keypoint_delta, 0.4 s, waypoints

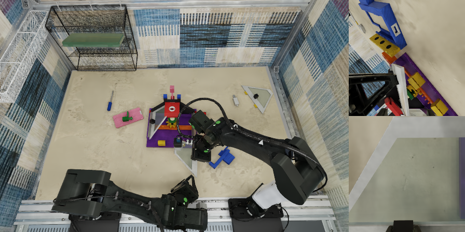R 67 822 293, -33 94 -7, 9 11 99, 16. L 40 808 192, 31 53 79, -65 72 -23, 32. Camera 898, -2 86 51, 100 2 0

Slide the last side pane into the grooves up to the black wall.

R531525508437468536432461505 L491477547548540430539532455
